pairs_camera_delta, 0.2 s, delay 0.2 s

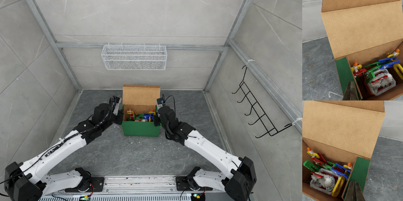R 39 69 766, -29 -32 90, 95 -22 22, 0. L -171 59 763, 32 -31 90, 93 29 -23, 0. Camera 876, 2 -65 -76

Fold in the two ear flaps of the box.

R: position x=-12 y=+19 z=+20 rotation rx=-6.1 ry=+1.8 rz=-1.6 | L: position x=+9 y=+19 z=+20 rotation rx=-5.9 ry=-2.5 rz=+1.2
